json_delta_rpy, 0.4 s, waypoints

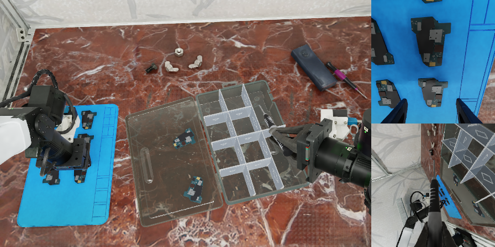R 248 -147 199, 56 71 -42, -43 -18 -88, 13. L 256 302 38, 8 0 -100, 3 -100 0, 59. Camera 5 -9 726, 46 6 -89, 1 -100 -6

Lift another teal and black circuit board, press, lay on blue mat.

{"right": {"position": {"x": 0.6, "y": -0.7, "z": -0.3}, "rotation": {"roll": -0.2, "pitch": 0.0, "yaw": -0.3}, "grip": 0.00}, "left": {"position": {"x": 0.1, "y": -2.8, "z": 3.7}, "rotation": {"roll": -0.5, "pitch": -0.8, "yaw": -0.5}}}
